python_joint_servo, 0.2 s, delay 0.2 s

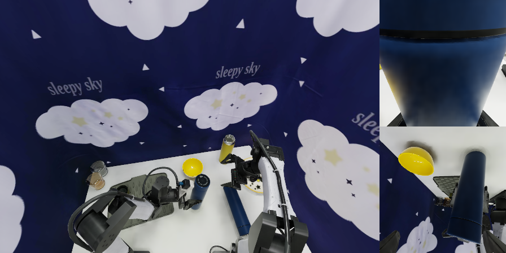R joints -16 87 81 -84 -44 76, 277 -183 230, 19 67 -72, -98 8 -18, 92. L joints -33 96 24 54 47 10, 234 -72 117, 14 -97 -21, -99 -15 6, 65. Camera -59 -38 865, 70 0 -72, 0 -100 0
right.servo_j([-0.273, 1.512, 1.410, -1.474, -0.766, 1.319])
right.gripper.move(0.092)
left.servo_j([-0.582, 1.676, 0.419, 0.945, 0.829, 0.169])
left.gripper.move(0.065)

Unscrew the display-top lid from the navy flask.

right.servo_j([-0.153, 1.489, 1.484, -1.477, -0.760, 1.487])
left.servo_j([-0.566, 1.365, 0.491, 0.494, 0.537, 0.479])
left.gripper.move(0.024)
